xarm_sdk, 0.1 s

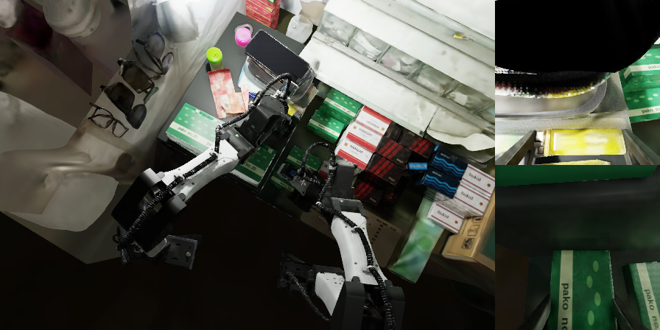R 252 -101 50, 25 65 -72, 93 -36 -1, 51. L 446 -41 127, 74 -35 -58, -43 -90 -1, 81. Camera 105 -11 951, 19 4 -98, 20 -98 0
right.set_servo_cartesian([251.7, -101.3, 50.1, -179.5, -44.0, 68.4])
right.set_gripper_position(459)
left.set_servo_cartesian([446.4, -40.6, 127.3, -179.4, -54.7, -25.8])
left.set_gripper_position(734)

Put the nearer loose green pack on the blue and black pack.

right.set_servo_cartesian([251.4, -107.9, 71.2, -179.1, -43.9, 68.2])
right.set_gripper_position(448)
left.set_servo_cartesian([444.9, -39.6, 166.6, -180.8, -59.5, -24.2])
left.set_gripper_position(713)
